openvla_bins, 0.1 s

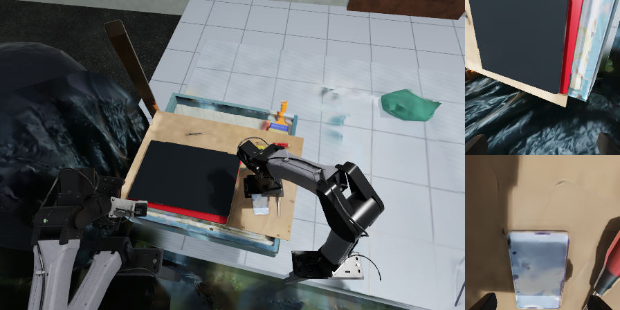R 101 133 915, 3 49 87, 100 -5 -1, 77. L -323 125 772, 10 -2 99, -12 99 3, 92. Camera 914, -2 -47 -88

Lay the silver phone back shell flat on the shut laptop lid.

128 129 130 128 128 128 210 128 128 128 128 128 128 254
